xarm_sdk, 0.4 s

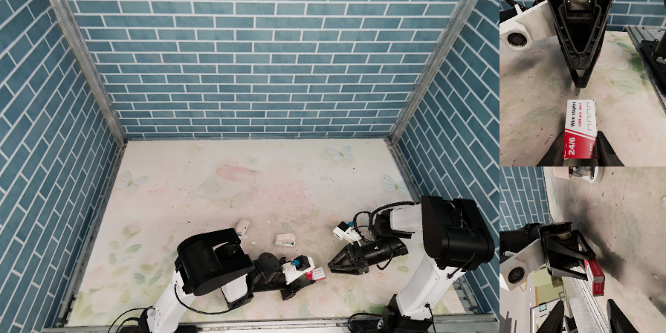R 166 -179 58, -17 91 -38, 5 -37 -93, 41. L 153 -111 25, 16 -94 -31, -98 -17 1, 31. Camera -142 87 880, 64 -3 -77, -3 -100 2
right.set_servo_cartesian([166.1, -179.0, 58.1, -112.1, 0.8, 10.2])
right.set_gripper_position(371)
left.set_servo_cartesian([152.8, -111.4, 25.4, 178.1, -71.9, -78.2])
left.set_gripper_position(282)

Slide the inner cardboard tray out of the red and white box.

right.set_servo_cartesian([162.9, -170.9, 57.3, -112.2, 0.7, 10.5])
right.set_gripper_position(362)
left.set_servo_cartesian([152.1, -112.1, 25.1, 178.0, -71.8, -78.3])
left.set_gripper_position(272)
